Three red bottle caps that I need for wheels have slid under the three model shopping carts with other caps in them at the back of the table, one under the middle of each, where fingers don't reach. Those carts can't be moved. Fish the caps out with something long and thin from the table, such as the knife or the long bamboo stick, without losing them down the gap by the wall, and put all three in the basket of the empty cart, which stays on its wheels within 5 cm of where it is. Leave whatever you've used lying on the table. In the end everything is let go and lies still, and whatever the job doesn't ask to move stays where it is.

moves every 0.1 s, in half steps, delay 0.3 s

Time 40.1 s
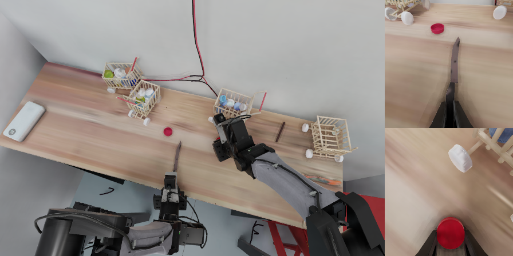C569 R530687313478588543591503541034 L484687280502549587600503496010

L508508497
R500470498 L506508497
R500440498 L505508495
R499424496 L503508495
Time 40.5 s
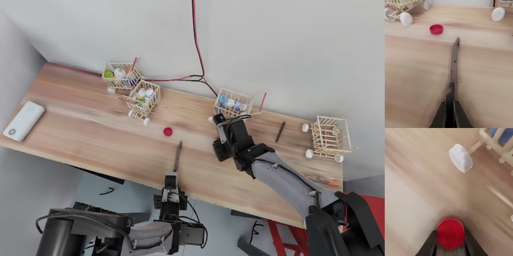C569 R530687313478588543591503541034 L485687280503548588600502496010

R520402486498496498490 L495478495493500507490
R543382478496492499490 L485450495492500514490
R578372470493484497490 L465426500479500516490
R605374465491478496490 L445402508471498518490
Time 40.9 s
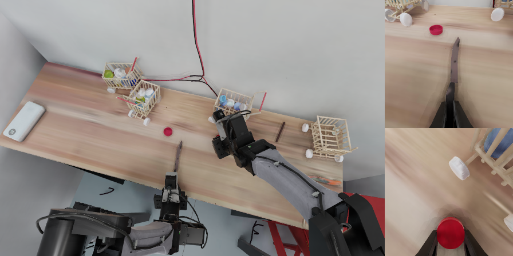C569 R529681315478588542591503541034 L485687280503547588600502495010

R604398455487474494490 L436412516471498519490
R586422448484472493490 L431436514476498525490
R569436445483470495490 L437458509480500526490
R541454448485476497490 L452468505486502523490
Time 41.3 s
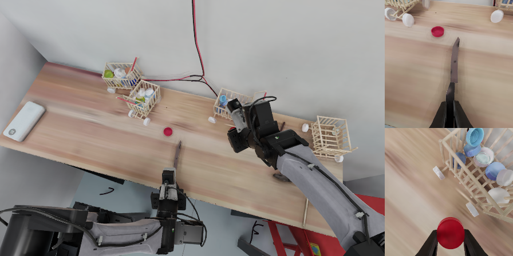C569 R544663316479588542589500545034 L483676280503559580600499497010

R547450455489474496490 L455460508487500517490
R554444462491472494490 L455452510484500513490
R559442469493472493490 L453448512484498511490
R563450476494472491490 L444436514477496508490
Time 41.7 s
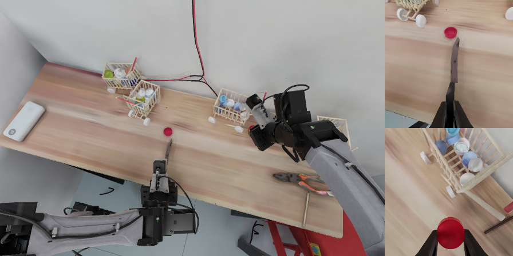C569 R553658313479591535585500553034 L477674281498567575600506497010

R559470475490468488490 L434428516471496509490
R555484478487466486490 L426422517467496510490
R558496485485464484490 L422420518467502510490
R560506485485464482490 L421426514467506510490
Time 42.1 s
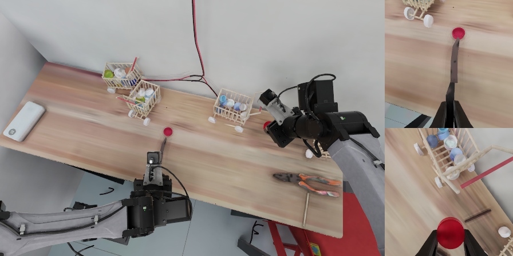C569 R565649314481592534577493563034 L471667284495575566600506500010

R558508485485466482490 L423434512469510510490
R561504487486466480490 L421444512477518508490
R565502490488464478490 L420452517483524505490
R563504489488466478490 L424458516489526504490
